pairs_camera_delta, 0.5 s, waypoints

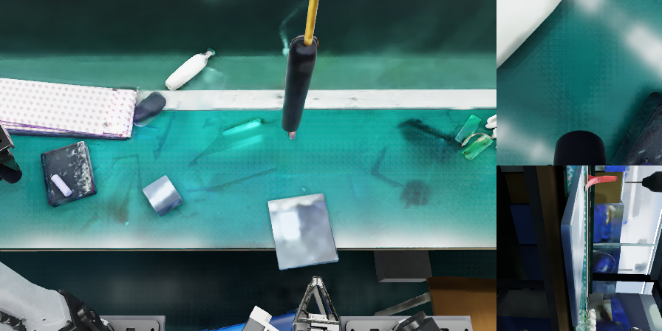R 111 205 683, 9 -88 46, 0 -46 -89, 58. L -428 8 720, 3 42 91, 80 -55 23, 31. Camera 720, -1 -40 -92

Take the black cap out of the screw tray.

R: position x=+0 y=+0 z=+0 grip=-1 | L: position x=-1 y=+7 z=+21 rotation rx=+0.7 ry=+0.0 rz=+1.0 grip=-31
